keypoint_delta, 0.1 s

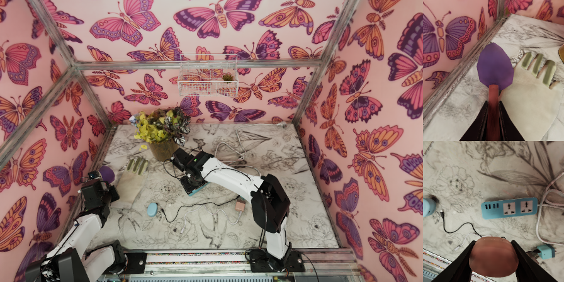R -78 763 388, -12 97 23, 83 -3 56, 57. L -473 814 388, -34 63 70, 89 -1 45, 18. Camera 888, -1 77 63, 100 1 0

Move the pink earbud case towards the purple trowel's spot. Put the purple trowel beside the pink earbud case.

R546506498516500509483502488 L505481498502507491532506511
